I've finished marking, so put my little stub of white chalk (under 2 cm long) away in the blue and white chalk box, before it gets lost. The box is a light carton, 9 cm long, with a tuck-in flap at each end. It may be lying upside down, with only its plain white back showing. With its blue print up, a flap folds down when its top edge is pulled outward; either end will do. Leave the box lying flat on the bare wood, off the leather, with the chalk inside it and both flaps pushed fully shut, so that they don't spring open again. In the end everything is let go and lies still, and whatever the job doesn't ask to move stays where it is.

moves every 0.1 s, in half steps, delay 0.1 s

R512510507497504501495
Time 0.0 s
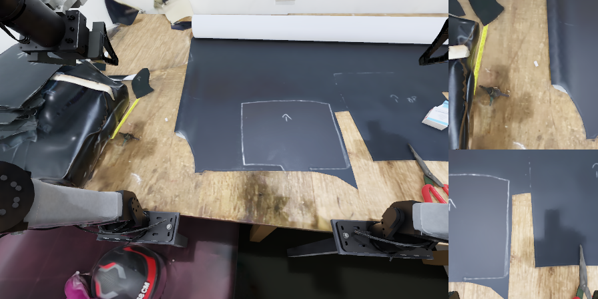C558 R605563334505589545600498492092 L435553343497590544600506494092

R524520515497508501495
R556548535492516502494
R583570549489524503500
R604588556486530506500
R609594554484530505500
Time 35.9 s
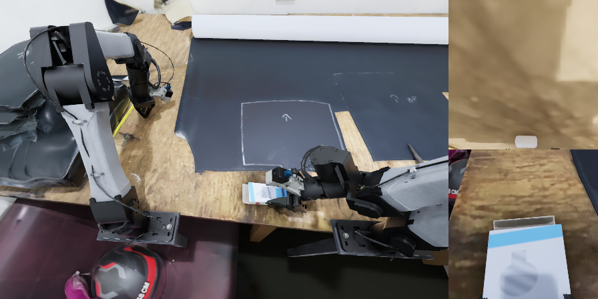C558 R524635294419558512516502599047 L421628371468594489552508415029

L498512495
L498512492
L499510490
L499510490
L499510490
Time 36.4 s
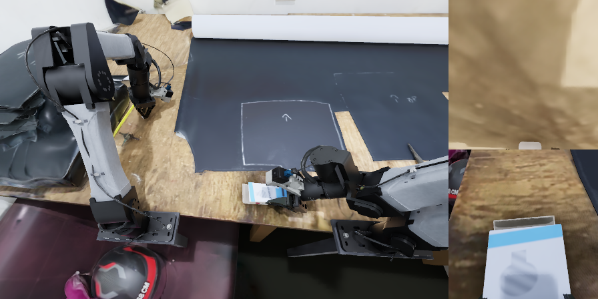C558 R524635294419558512516502599047 L421629372468594490552509415029

L499506493
L497502496
hold
hold
hold
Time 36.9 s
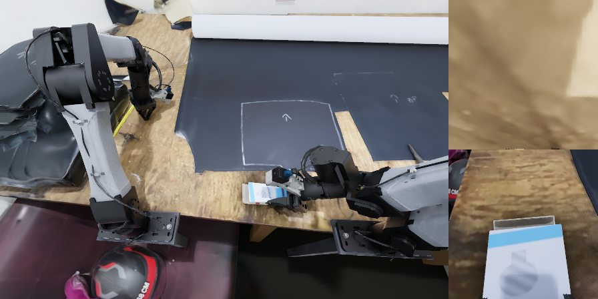C558 R524635294419558512516502599047 L421630371468594488554508416029

hold
L493498501
L487500500
L489500499
L493504501
L493508501
L491508500
L491506500
L493506501
L491506500
L491506500
L493508501
L491508500
L492506498
L491506500
L493508501
L493508501
L493508501
L493506501
L493496501498502504500
L493484501
L493486501495500509500
L494486503493500512500
L495494509495500509500
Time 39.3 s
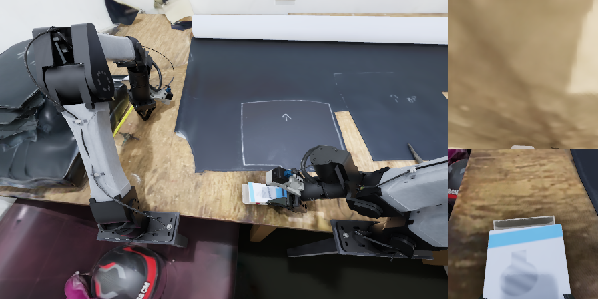C558 R524635294419558512516502599047 L420629370465593487554508416029

L495504509499500506500
L499508506
L502506505
L503506504
L504506502
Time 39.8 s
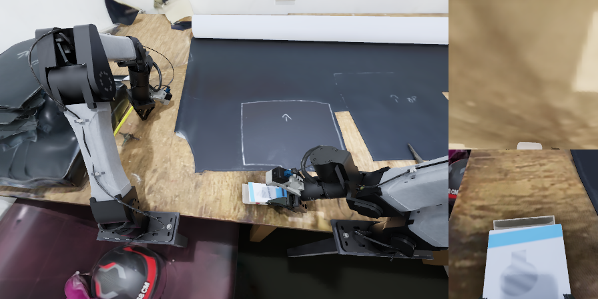C558 R524635294419558512516502599047 L419630371463592486554509416029

L504506500
L503506499
L504506500
L504506500
L504502502
L504502502
L504502502
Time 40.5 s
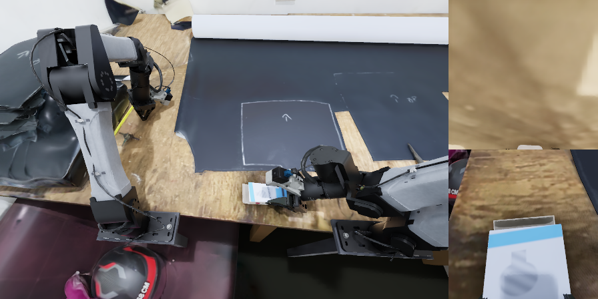C558 R524635294419558512516502599047 L419631371462591486553509416029

L504502502
L504502502
hold
L502502501498500499495
L502502501500500500495
L501502503501500498494
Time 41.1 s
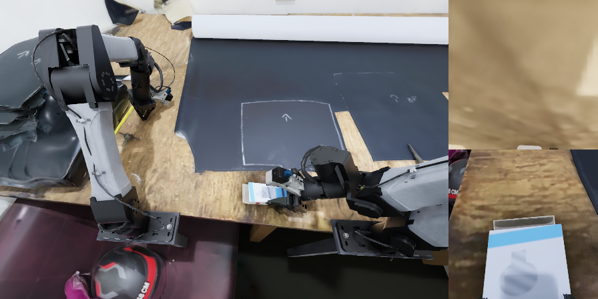C558 R524635294419558512516502599047 L419631371462591485553509416025

L499502502501498498494
L499502502501498498494
L499502502501498498494
L499502502501500498494
L500502500500500500494
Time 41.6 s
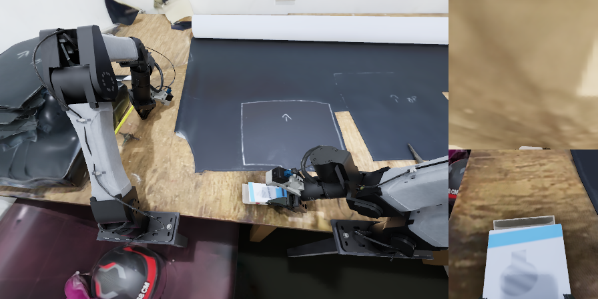C558 R524635294419558512516502599047 L419631371462591485553509416016

L498502499500500500494
L498502499500500500495
L498502499500500500495
L503490499500500500507
L505478498
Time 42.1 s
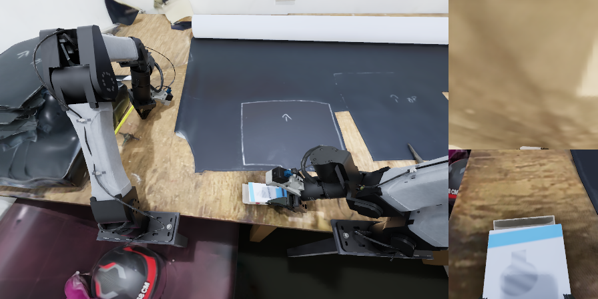C558 R524635294419558512516502599047 L419631371462591486553509416015

L514446499
L522416501
L544402499511502497500
L561398496520506493500
L590402480530508487500
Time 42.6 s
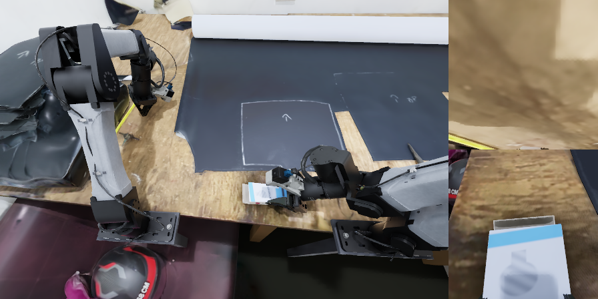C558 R524635294419558512516502599047 L425624370463592485553507415015

L610410464535510480500
L631432446537514472500
L642452433536516467500
L644462418532518461500
L643466411530518457500
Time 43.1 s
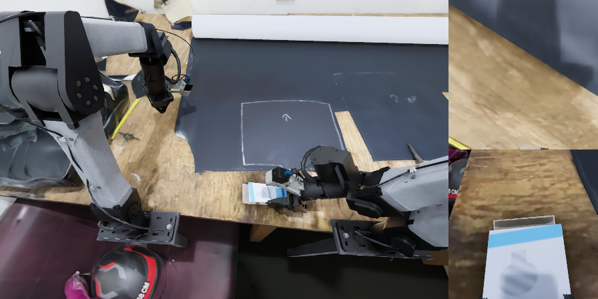C558 R524635294419558512516502599047 L449616360479597511545519413015

L639466402527518453500
L635468396524520451500
L630470388518522450500
L626474384513524450500
L618476377510526448500
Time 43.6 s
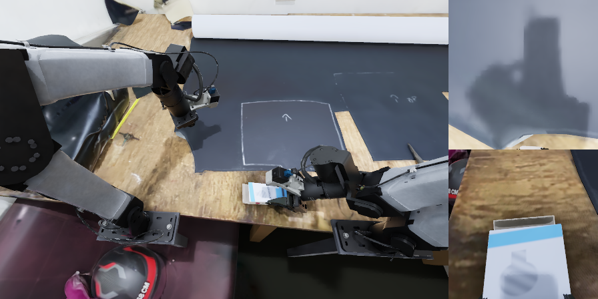C558 R524635294419558512516502599047 L476613340512595528536522409015

L613476370506528446500
L605476363500530445500
L599478358496532448500
L590480353492534448500
L583482349487538448500
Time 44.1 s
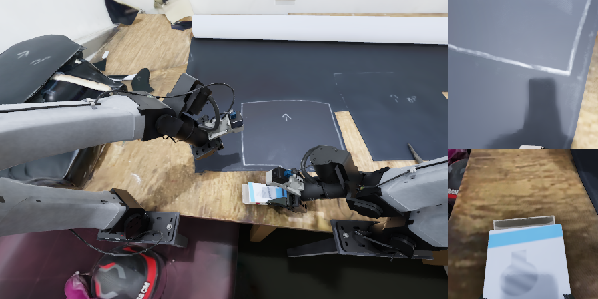C558 R524635294419558512516502599047 L497611315550583525520517404015

L570488354484538453500
L556494358482538458500
L533516400483526473500
L516534441487514486500
L504546471491506495500
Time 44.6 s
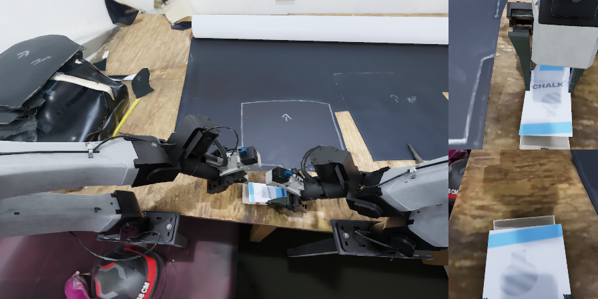C558 R524635294419558512516502599047 L508612294574567507502508400015

L498554478493502501500
L495540484
L493526487
L495510493
L495502493
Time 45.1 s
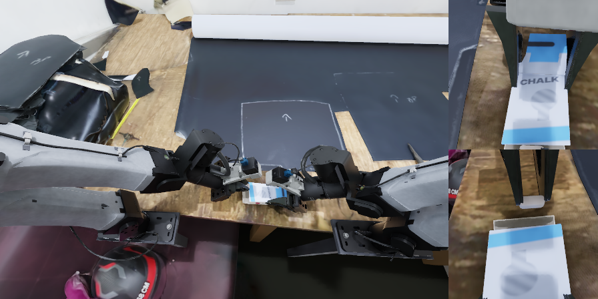C558 R524635294419558512516502599047 L508620292573568504502504400015

L495500493
L495498493
L493498492
L493498492
L497496494
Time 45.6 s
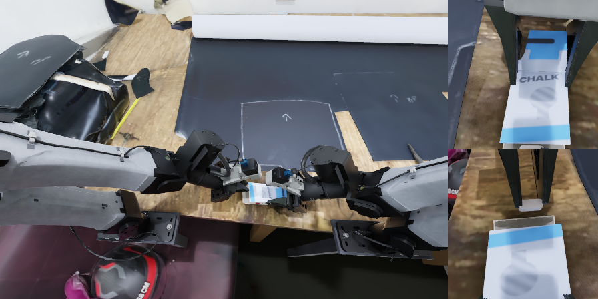C558 R524635294419558512516502599047 L508621291573569503501504400015

L499492497
L500492500
L500496500
hold
hold
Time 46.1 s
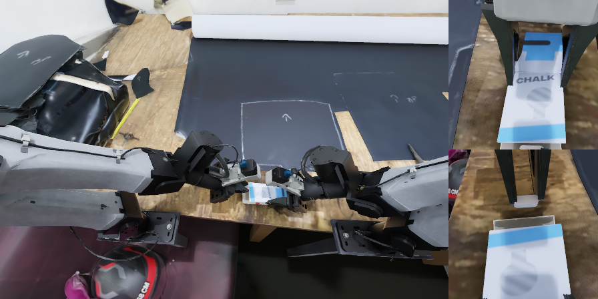C558 R524635294419558512516502599047 L508620291574567504501504400015

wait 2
L502508501
L502516501
L501516503
L497524501
L497524501
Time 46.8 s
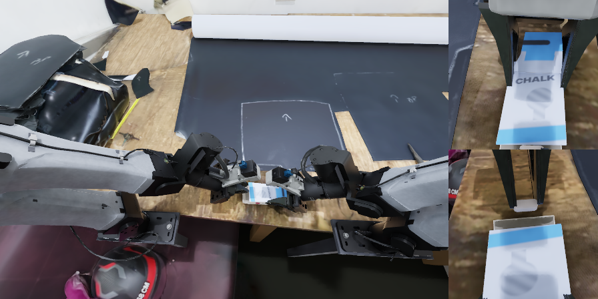C558 R524635294419558512516502599047 L508621291575566504501505400015

L497524501
L496526500
L497526501
L497522501
L497518501
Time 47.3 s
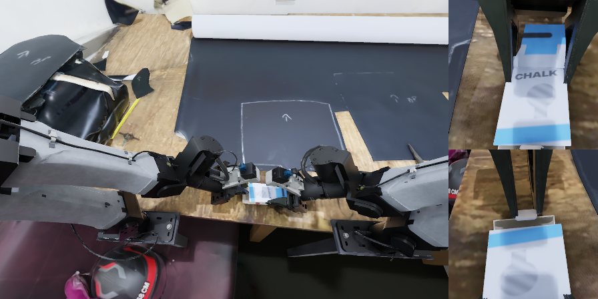C558 R524635294420558512516502599047 L508624291574567504501505400015

L499510502
L499508502
L499508502
L499508502
L499506502
L499504502
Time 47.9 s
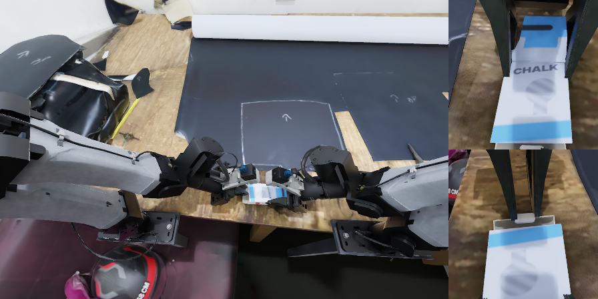C558 R524635294420558512516502599047 L508625291574567503501504400015

hold
hold
hold
hold
hold
L499500502502500501514
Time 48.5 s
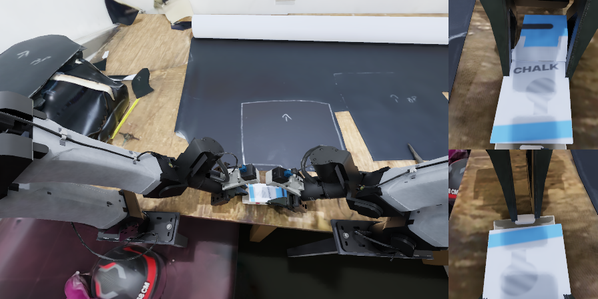C558 R524635294420558512516502599047 L508626291574568503501504400015

L499500502502500501509
hold
hold
hold
hold
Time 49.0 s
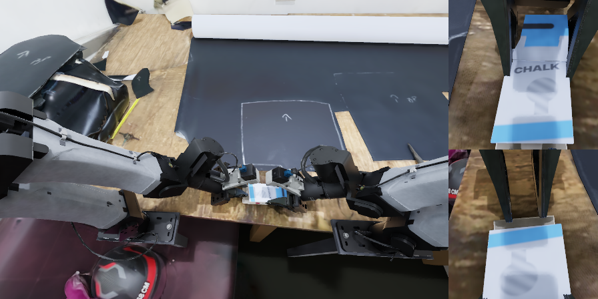C558 R524635294420558512516502599047 L508626291574568504501505400025

hold
L496490500503500495500
L491480500505498491500
L473476499507496488500
L463476501508492486500
L458488502506490489495
L460500506504490493495
R500482500 L474512506500492500494
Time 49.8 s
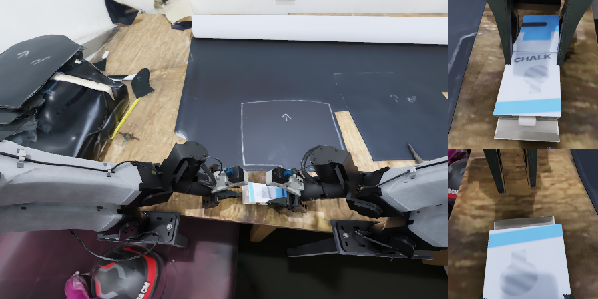C558 R524635294420558512516502599047 L501623290578562509505509401021

R500466500 L486520504496496507494
R498454504 L500516504496500507494
R488446509507500508500 L506512506496500507494
R481448515509500512500 L511500508499500502495
R473450520510498515500 L515488510501500498495
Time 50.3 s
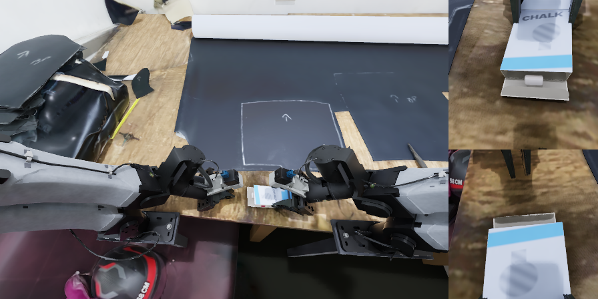C558 R528635292424564510517506598047 L499628289574567508506505400011

R471454521510498515500 L515486510502500496495
R472456519510498515500 L515484510503500495495
R473458517510498515500 L513486509
R474458518510498515500 L513486509
R479464514509498512500 L511488508
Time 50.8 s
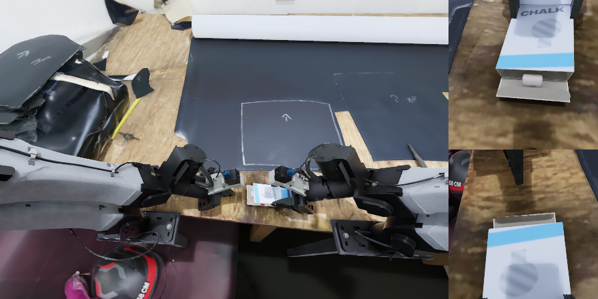C558 R526632293423563511517504598047 L499627290574567508506505400000

R485474508506498510500 L508490506
R492486502503498506500 L503494504
R496494500 L501496503
R496498498
hold
